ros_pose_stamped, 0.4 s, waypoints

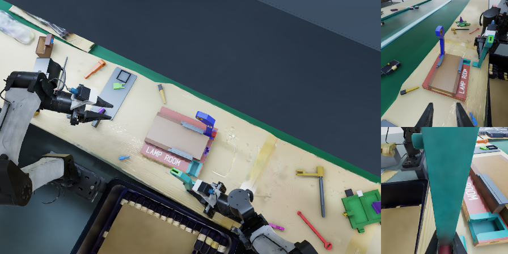R 139 6 61, 0 93 -37, 100 -3 -8, 16. L 211 309 214, 34 -85 -40, -93 -37 0, 31. Camera 64 -26 1053, 24 12 -96, 45 -89 0
right_pose: {position: {x: 0.1388, y: 0.0064, z: 0.0615}, orientation: {x: -0.609, y: -0.559, z: -0.378, w: 0.416}}
right_gripper: {position: 0.0159}
left_pose: {position: {x: 0.2110, y: 0.3090, z: 0.2137}, orientation: {x: 0.693, y: -0.468, z: 0.453, w: 0.309}}
left_gripper: {position: 0.0307}

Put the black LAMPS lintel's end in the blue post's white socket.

right_pose: {position: {x: 0.1316, y: 0.0161, z: 0.0675}, orientation: {x: -0.556, y: -0.580, z: -0.407, w: 0.435}}
right_gripper: {position: 0.0000}
left_pose: {position: {x: 0.2105, y: 0.3087, z: 0.2135}, orientation: {x: 0.692, y: -0.473, z: 0.453, w: 0.304}}
left_gripper: {position: 0.0313}
